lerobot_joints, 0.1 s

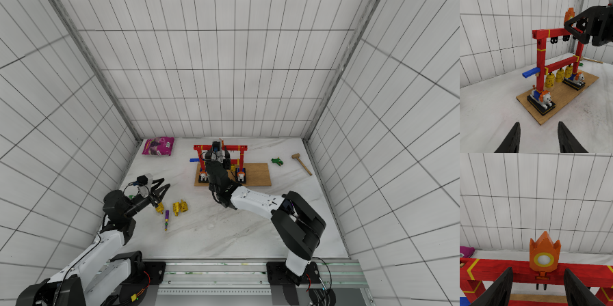R joints 49 103 65 37 50 0, 420 -10 261, 100 -1 -2, 0 -100 2, 54. L joints 8 56 14 35 47 5, 297 219 181, 77 -63 -12, -63 -78 2, 42. Camera -47 -62 794, 64 1 -77, 0 -100 -1
{"right_j1.pos": 49.1, "right_j2.pos": 102.9, "right_j3.pos": 65.4, "right_j4.pos": 36.7, "right_j5.pos": 49.6, "right_j6.pos": -0.2, "right_grip.pos": 58, "left_j1.pos": 8.3, "left_j2.pos": 56.5, "left_j3.pos": 13.5, "left_j4.pos": 34.8, "left_j5.pos": 47.2, "left_j6.pos": 4.9, "left_grip.pos": 45}

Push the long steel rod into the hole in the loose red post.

{"right_j1.pos": 45.3, "right_j2.pos": 92.6, "right_j3.pos": 58.2, "right_j4.pos": 34.2, "right_j5.pos": 43.3, "right_j6.pos": -0.3, "right_grip.pos": 59, "left_j1.pos": 7.2, "left_j2.pos": 60.3, "left_j3.pos": 19.9, "left_j4.pos": 19.8, "left_j5.pos": 40.4, "left_j6.pos": 12.1, "left_grip.pos": 51}
